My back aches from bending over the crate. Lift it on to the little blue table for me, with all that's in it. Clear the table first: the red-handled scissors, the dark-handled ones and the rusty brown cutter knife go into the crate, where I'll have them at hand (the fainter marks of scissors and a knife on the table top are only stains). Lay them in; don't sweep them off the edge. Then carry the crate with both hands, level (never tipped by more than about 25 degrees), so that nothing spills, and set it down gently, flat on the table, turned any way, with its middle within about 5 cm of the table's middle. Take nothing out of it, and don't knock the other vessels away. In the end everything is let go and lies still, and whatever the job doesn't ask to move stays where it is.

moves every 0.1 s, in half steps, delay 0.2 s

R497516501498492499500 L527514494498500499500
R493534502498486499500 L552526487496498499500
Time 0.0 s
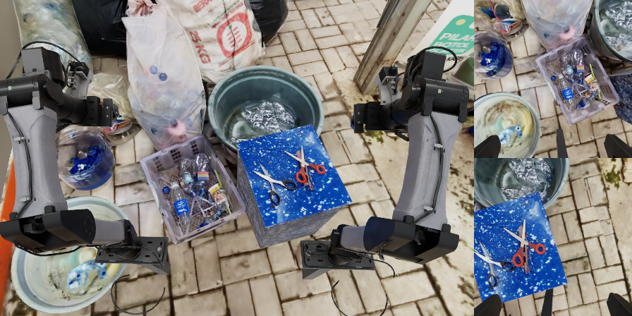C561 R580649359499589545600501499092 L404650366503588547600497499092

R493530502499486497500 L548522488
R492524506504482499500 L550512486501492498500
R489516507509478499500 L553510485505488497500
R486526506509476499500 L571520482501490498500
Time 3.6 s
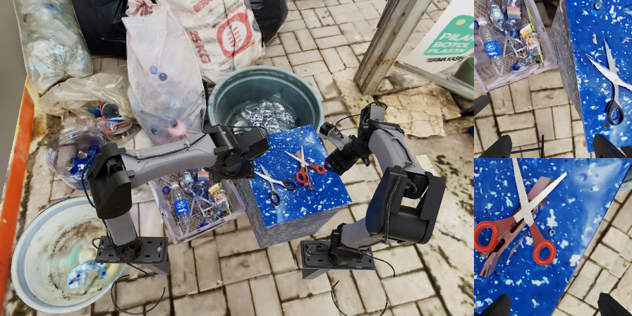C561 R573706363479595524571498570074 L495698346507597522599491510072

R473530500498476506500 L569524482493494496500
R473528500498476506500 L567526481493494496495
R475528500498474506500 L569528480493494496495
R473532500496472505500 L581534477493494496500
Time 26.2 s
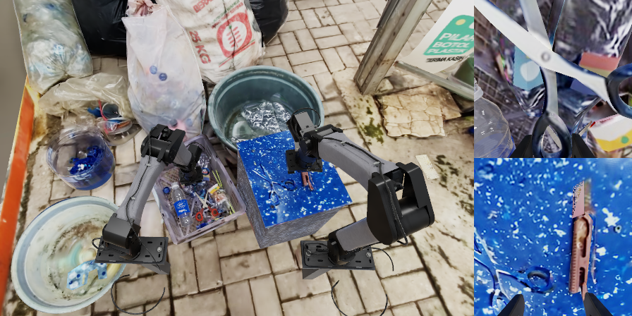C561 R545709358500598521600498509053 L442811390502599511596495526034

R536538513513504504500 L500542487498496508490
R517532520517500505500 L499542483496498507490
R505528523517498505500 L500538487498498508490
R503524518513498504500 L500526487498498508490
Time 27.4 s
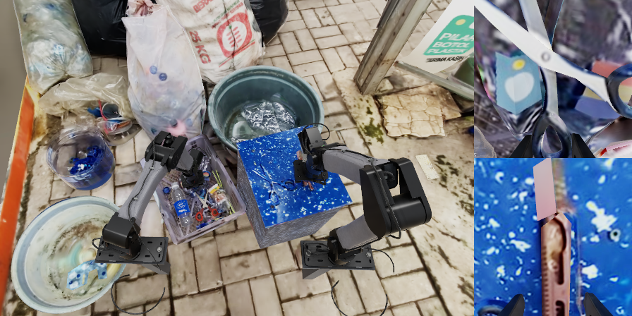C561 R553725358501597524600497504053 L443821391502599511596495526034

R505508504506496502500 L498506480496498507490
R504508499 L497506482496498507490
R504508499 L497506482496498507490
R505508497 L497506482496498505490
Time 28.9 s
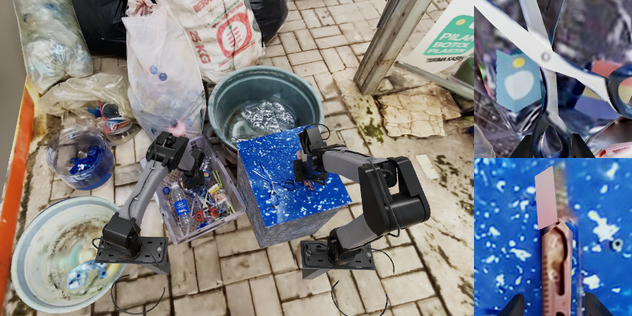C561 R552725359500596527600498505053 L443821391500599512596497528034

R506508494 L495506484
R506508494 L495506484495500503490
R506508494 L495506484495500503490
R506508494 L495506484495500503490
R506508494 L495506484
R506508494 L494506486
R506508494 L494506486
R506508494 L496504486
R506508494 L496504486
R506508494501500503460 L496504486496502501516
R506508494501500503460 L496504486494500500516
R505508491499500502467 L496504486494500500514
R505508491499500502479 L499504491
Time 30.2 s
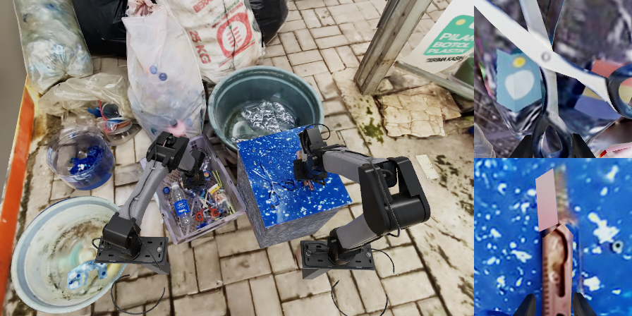C561 R552725360500596528600498505028 L443821391499599512596498528041

R505508491499500502479 L500504492
R503508490499500502479 L500504492
R501480490497494501490 L500476492499500497500
R497450491497490501490 L499448491503498499500
R484406491497482503490 L499402491507494498500
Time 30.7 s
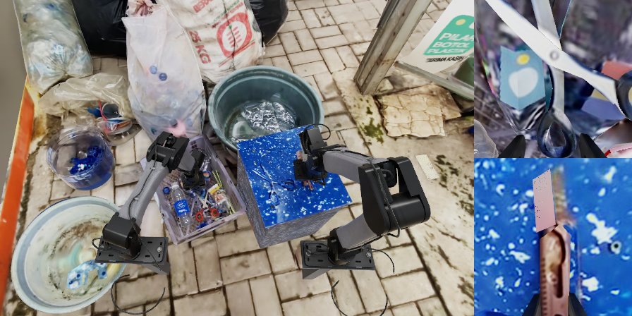C561 R553725360500596528600498505023 L442821390498599511596499528049

R470362497500476506490 L506360514516492497500
R472382502505480506490 L523370568528494492500
R482426492501484504490 L534398605535496490500
R453450475493480502490 L528392597537494491500
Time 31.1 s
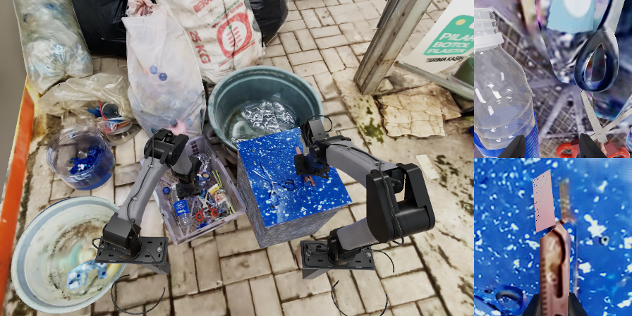C561 R551714361498596527599499510023 L438813375494600501595506529049

R417438476492472504490 L515370559529492494500
R392436491498472506490 L497358556529490494500
R394456496500480506490 L491362577536490492500
R409482490496488505490 L479376586538490493500
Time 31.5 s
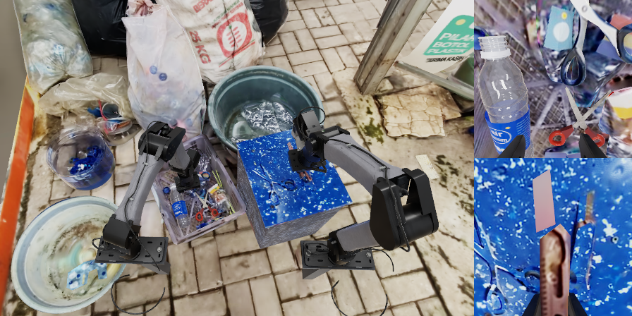C561 R542705360494597525597500523023 L439801379495600508595502532049

R440490490495494503490 L478408571531492495500
R438482497499496504490 L455428570528490496500
R428478503502496507490 L440442571528492496500
R409478503502492507490 L424442575529494494500
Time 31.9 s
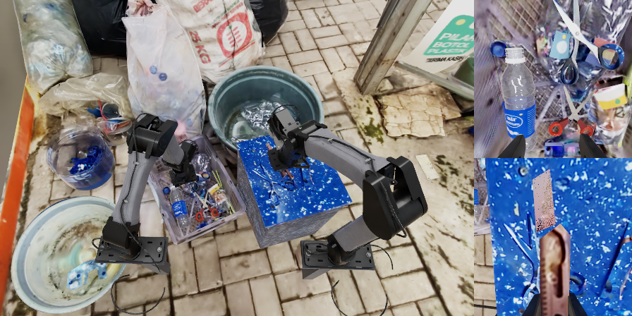C561 R528704359491597522594501533023 L435788383495599516593498536049

R430480503503494505490 L441440576528498496500
R431480506503494505490 L445440583533502496507
R427482504502494507490 L444444585533504496507
R409482503502490507490 L431448585533502496500
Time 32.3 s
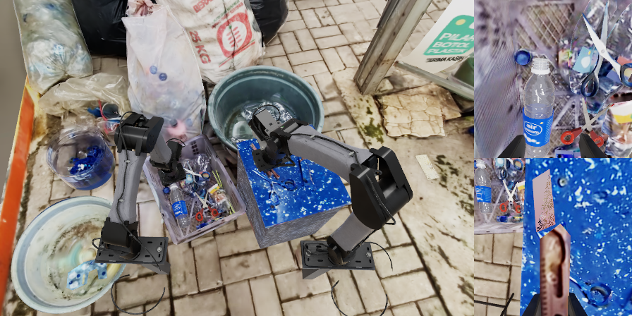C561 R516704359489597520592503539023 L423788384494598518590498543051

R429484501502492507490 L441448580531502495500
R430488501500492506490 L440450578531504495500
R428494503500490506490 L438452577531506495500
R409500503500486506490 L427452578531504495500
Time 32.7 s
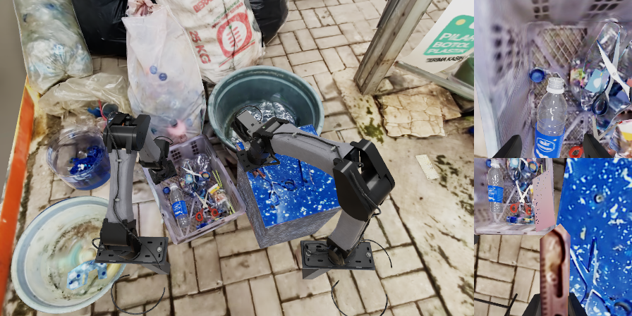C561 R505705359487597519589503545023 L414787388493597523589496545055

R425498498500488506490 L437454573528504496500
R430504497501488509490 L437456574530504499505
R429510501501486511490 L435456580532506499505
R413520504501484511490 L421456586532504498500
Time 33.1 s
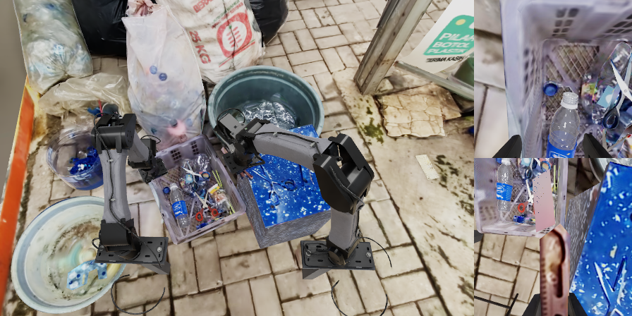C561 R494709358487598516586503552023 L403786390493596526588494548057

R420512506502484513490 L431458581530504499500
R425518506504488514490 L439474573530504499500
R426522508505492512490 L452490565525508500500
R417536510507496513490 L451502562525506500500
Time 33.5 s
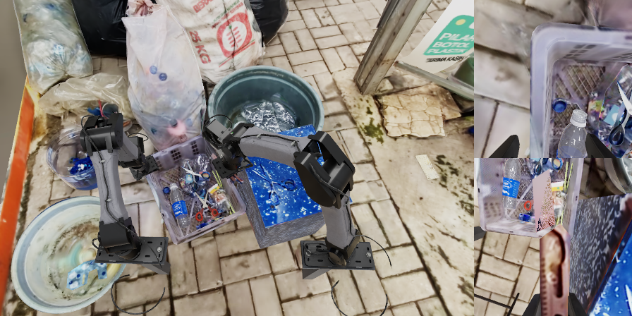C561 R486716357486598513583505556023 L392785395492594532586491550059

R428526509507498513490 L459496556523506499500
R437530507505500512490 L466498554523506501500
R439532514507502513490 L476504555523506501500
R432546516507502513490 L483516560523508501500
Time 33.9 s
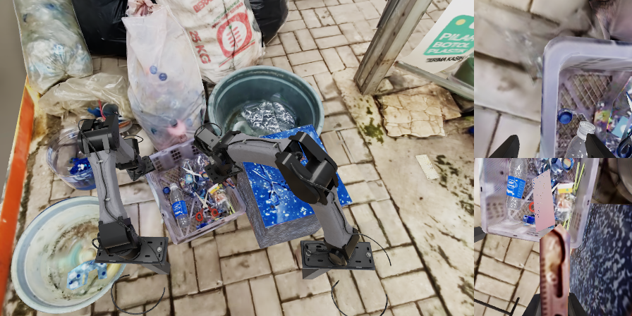C561 R479724357486598512581505559023 L389789396493594533586489550059

R444536512507502511490 L483508553521508500500
R446540510507502511490 L486508552520506502500
R447540515507502513490 L485508554522506503500
R445554516507502513490 L486514558524506503500
